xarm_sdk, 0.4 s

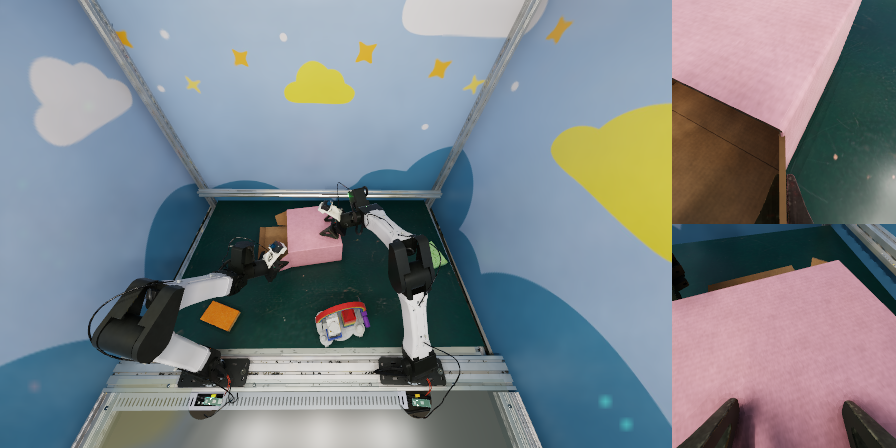R 478 -24 134, 15 82 -55, 98 -19 0, 69. L 349 129 67, 51 -67 -54, -79 -61 0, 3. Camera -52 -56 800, 63 -2 -78, -1 -100 2
right.set_servo_cartesian([477.8, -24.4, 133.8, -179.7, -56.6, 78.9])
right.set_gripper_position(640)
left.set_servo_cartesian([348.8, 128.9, 66.6, -179.7, -57.2, -52.9])
left.set_gripper_position(24)

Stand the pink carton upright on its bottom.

right.set_servo_cartesian([476.4, -24.1, 123.1, -178.5, -54.9, 76.7])
right.set_gripper_position(645)
left.set_servo_cartesian([350.0, 121.2, 71.2, -178.7, -58.5, -33.6])
left.set_gripper_position(0)
